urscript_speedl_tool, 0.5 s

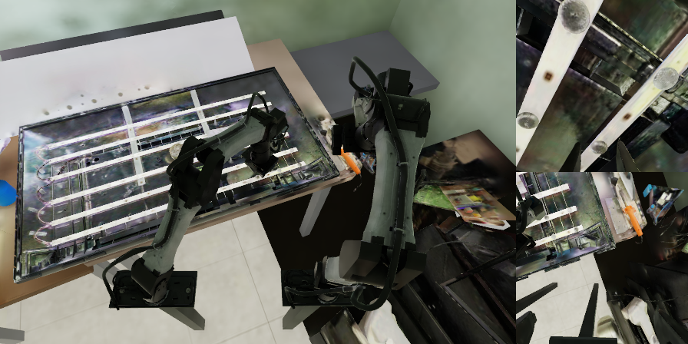R 246 584 448, 0 90 43, 100 -1 3, 92. L 25 853 538, 2 100 -2, 79 -3 -62, 27. Camera 881, 2 85 53, 100 -2 0

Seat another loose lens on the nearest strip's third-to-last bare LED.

speedl(in_tool([0.000, 0.000, 0.000, 0.00, 0.00, 0.00]), a=5) # right
rq_move(0) # right
speedl(in_tool([-0.010, 0.003, -0.121, 0.04, 0.64, -0.02]), a=5) # left
rq_move(176) # left
